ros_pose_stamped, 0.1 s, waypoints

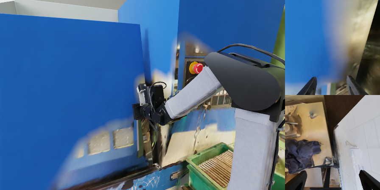R 271 -353 327, 48 -1 -88, 0 -100 2, 92. L -128 782 199, -11 96 -27, 99 13 2, 54. Camera -262 179 450, 23 93 -28, 97 -24 0
right_pose: {position: {x: 0.2712, y: -0.3528, z: 0.3271}, orientation: {x: 0.969, y: 0.002, z: 0.248, w: 0.007}}
right_gripper: {position: 0.0920}
left_pose: {position: {x: -0.1277, y: 0.7820, z: 0.1991}, orientation: {x: -0.521, y: -0.602, z: -0.407, w: 0.447}}
left_gripper: {position: 0.0536}

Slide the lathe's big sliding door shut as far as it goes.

right_pose: {position: {x: 0.2711, y: -0.3527, z: 0.3273}, orientation: {x: 0.969, y: 0.002, z: 0.248, w: 0.007}}
left_pose: {position: {x: -0.1375, y: 0.7931, z: 0.2159}, orientation: {x: -0.509, y: -0.599, z: -0.402, w: 0.470}}
left_gripper: {position: 0.0540}
